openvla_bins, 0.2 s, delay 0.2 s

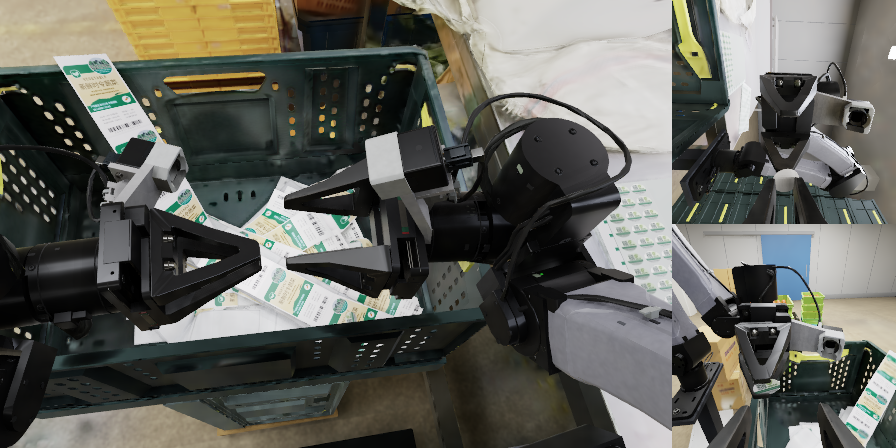R -27 5 378, -100 3 -9, -7 -90 43, 49. L -71 25 367, 98 -13 14, 7 -47 -88, 15. Camera 588, 7 -43 -90

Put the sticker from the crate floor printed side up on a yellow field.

128 128 128 128 128 128 137 128 128 128 128 128 128 0
